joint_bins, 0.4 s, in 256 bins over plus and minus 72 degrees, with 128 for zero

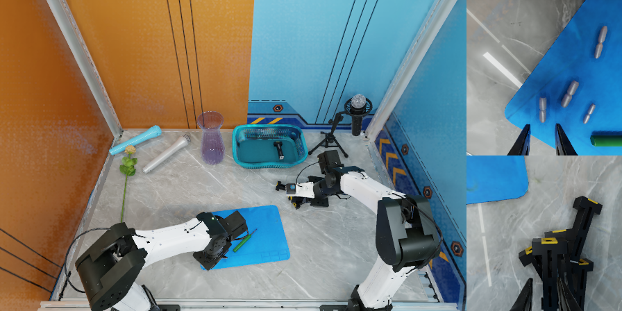R joints 8 102 66 -36 -15 -80, 372 -209 52, 27 29 -92, 96 -3 27, 25. L joints -53 89 51 -52 -8 -101, 168 117 33, 12 6 -99, 74 -67 4, 26. Camera -132 55 900, 64 0 -77, 0 -100 1

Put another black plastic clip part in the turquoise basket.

128 128 128 128 128 128 67 128 128 128 128 128 128 74
